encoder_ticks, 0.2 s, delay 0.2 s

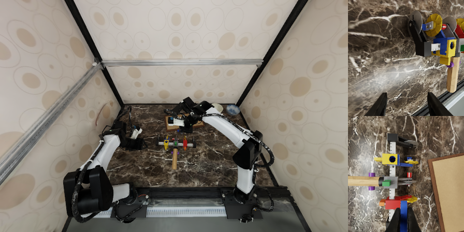R joints 39 115 114 -69 -15 -47, 325 19 195, 7 41 -91, 100 -5 5, 7. L joints 9 78 53 -57 31 12, 252 259 121, 18 -49 -85, -13 -87 47, 56. Camera -55 64 799, 63 -1 -77, -1 -100 0
2496,3360,3340,1259,1875,1519,7,2148,2939,2648,1396,2395,2182,56

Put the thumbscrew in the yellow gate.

2561,3320,3202,1530,1799,1684,0,2148,2939,2648,1396,2395,2182,56
